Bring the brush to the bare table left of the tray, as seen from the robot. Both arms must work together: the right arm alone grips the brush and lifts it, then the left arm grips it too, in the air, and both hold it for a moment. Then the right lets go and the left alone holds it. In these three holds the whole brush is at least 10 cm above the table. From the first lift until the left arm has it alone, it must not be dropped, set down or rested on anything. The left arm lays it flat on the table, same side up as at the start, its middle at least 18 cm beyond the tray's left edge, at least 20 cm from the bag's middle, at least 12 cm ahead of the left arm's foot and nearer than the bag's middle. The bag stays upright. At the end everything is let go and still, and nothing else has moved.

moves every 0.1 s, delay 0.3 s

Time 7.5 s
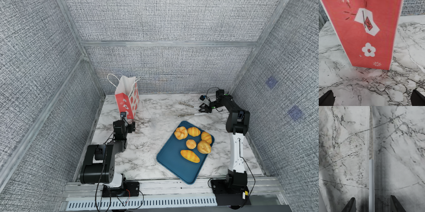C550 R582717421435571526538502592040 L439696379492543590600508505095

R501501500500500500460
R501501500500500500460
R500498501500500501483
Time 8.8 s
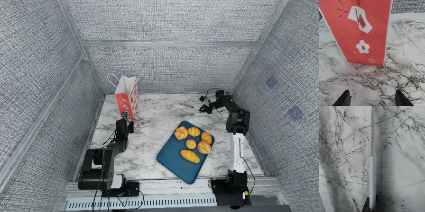C550 R582718419435573523539505592005 L442695377493547588600505506056

R485435488505501501495 L509486491490492493500
R483439483505501501495 L510488488488492492500
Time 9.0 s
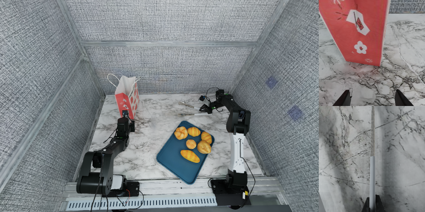C550 R581714417436573522539506592005 L445692377493550586600502507056

R480440477505502501495 L514483488488492491500
R483446484506502501495 L511482491492493493500
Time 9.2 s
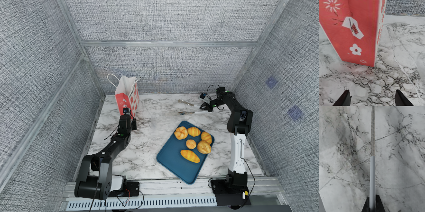C550 R579707416436573523539504592005 L447689376493554584599498510056

R480449483508503500495 L510483489491492493500
R478454481509504499495 L511486487489492493500
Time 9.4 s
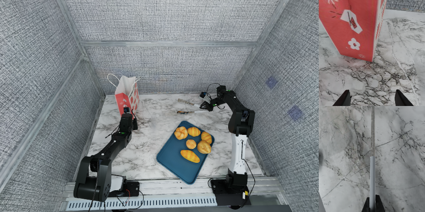C550 R577702413436573523539505592005 L450688375493559580599495513056

R474458473509505499495 L514482487488491492500
R478459483510504499495 L510484490491492494500
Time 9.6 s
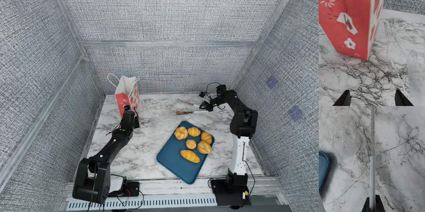C550 R574697409436574523539505592005 L452685374493562578598492515056

R478459486513505500495 L510488488490492494500
R478464485513506500495 L511493486488492494500
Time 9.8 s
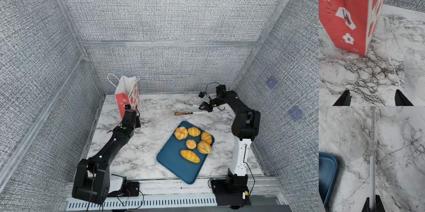C550 R571695404438575523541506591005 L455682373493566575598489518056

R476470476512507499495 L515489486487492493500
R478468484512506499495 L511489489490493494500
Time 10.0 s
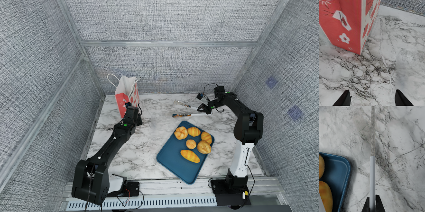C550 R567692399439575525542504591005 L457678372494568573597485521056

R477465487514506500495 L510490488489492494500
R478466487515507500495 L512492486488492494500
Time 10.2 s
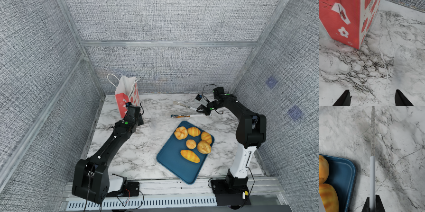C550 R564691394441576527544503590005 L460677371495572569595483525056

R476469479513508500495 L517490486486492492500
R479469485513506500495 L514491488489494494500
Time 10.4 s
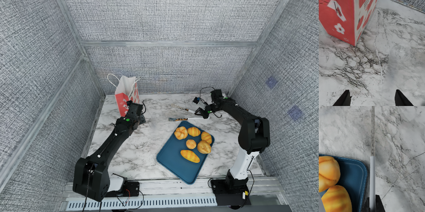C550 R560690389442577529545500589005 L462675370496575566594480528056

R478467487514507501495 L513492486489493493500
R479469486514508501495 L515493484487493493500
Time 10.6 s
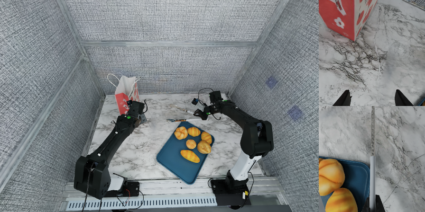C550 R557689385445577532547498588005 L464673369496578562592479532056

R476471479513509501495 L520491484486493492500
R479470485512507502495 L516492487489495493500
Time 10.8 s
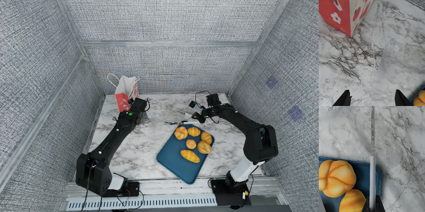C550 R553688380446577534548495588005 L467671369497581559590477536056

R479468487513508502495 L515494484488494493500
R479469487513509502495 L516495482487494493500
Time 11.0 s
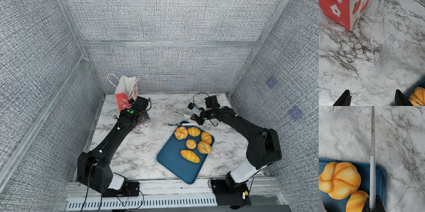C550 R550687375449578537550492586005 L470670367499584555588475540056

R477471479513510501495 L521492483486493492500
R480471484512508503495 L517494485489495494500
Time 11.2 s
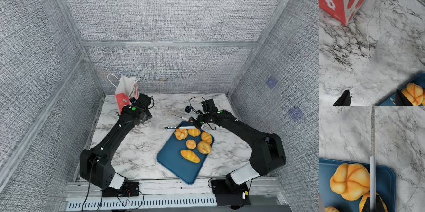C550 R545686370450578538551490586005 L473668367501586552586473543056

R481469486513509504495 L516496484488494494500
R480470486513510504495 L517497483487494493500
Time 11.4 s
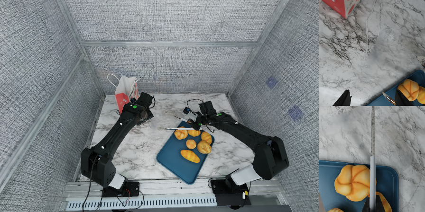C550 R542685366453578541552487584005 L475666365503588548584472546056

R477470480513511503495 L522495483486493492500
R479470484512509505495 L518497485488495494500
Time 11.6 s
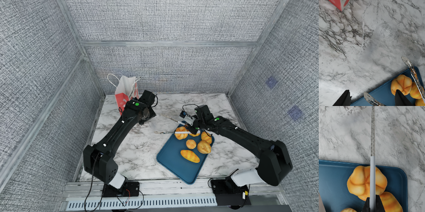C550 R538684361455578543552484584005 L479665364505590544582471549056

R482470486512510505495 L517498483487494494500
R485472486511511505495 L517498483487494494500
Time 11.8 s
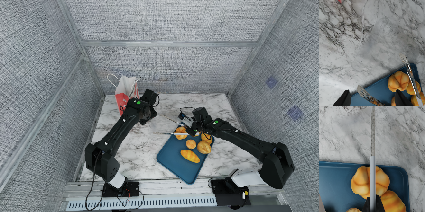C550 R535684357458578546554481582005 L481664363508591540579470553056

R484474484511511504495 L518497484487494493500
R484474483510510505495 L517498485488495494500
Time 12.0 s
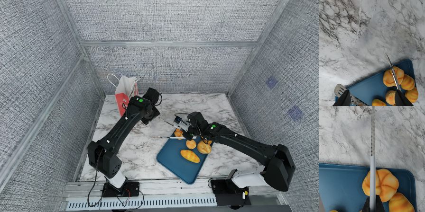C550 R530682352458577548554478581005 L485663362510593536577469556056

R492474492509510506495 L510499486490496496500
R495473498509510506495 L508500487492497497500
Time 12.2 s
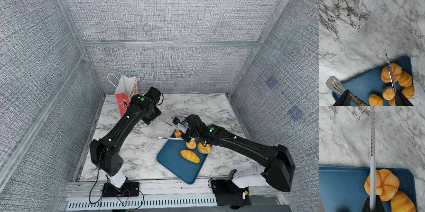C550 R527682348461576552556475579005 L488663361513594532574469560056

R495472499508509507495 L507500488493497498500
R492472498508507507495 L508499489493498498500
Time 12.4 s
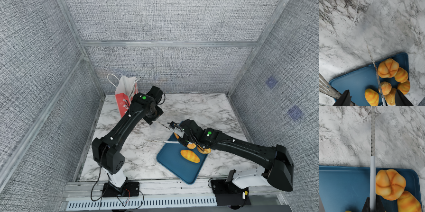C550 R524682344463576553556473578005 L491662360516594529572469563056

R490471499508506508495 L508498491494498498500
R490470501508506508495 L506499491494498499500
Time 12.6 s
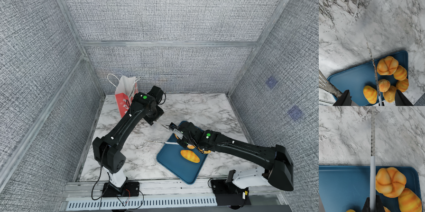C550 R524682342466576556558471576005 L492662359517595527570469565056

R490471502508506508495 L505500491494499499500
R490472501507505508495 L505500491494499500500
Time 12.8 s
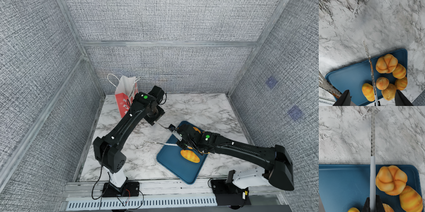C550 R523682340467576556559470575005 L493662359518595526569469566056

R490474501507505508495 L504500492494499500500
R491475503507505507495 L504499492495499500500
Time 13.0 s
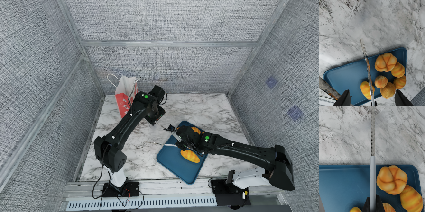C550 R522681339468575558560469574005 L494662358519595525568469567056

R492476505506504508495 L502500492496499500500
R493475507506504508495 L500500493496500501500
